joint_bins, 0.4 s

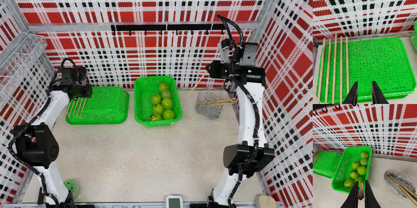R joints -8 105 128 -57 -30 1, 479 -294 412, 78 39 -48, 27 -91 -31, 8. L joints 0 112 102 -34 3 6, 546 300 216, 71 -4 -70, -10 -99 -4, 20. Camera -125 -70 903, 64 0 -77, -1 -100 -1

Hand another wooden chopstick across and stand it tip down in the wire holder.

101 125 112 156 125 102 0 140 159 151 126 130 130 55
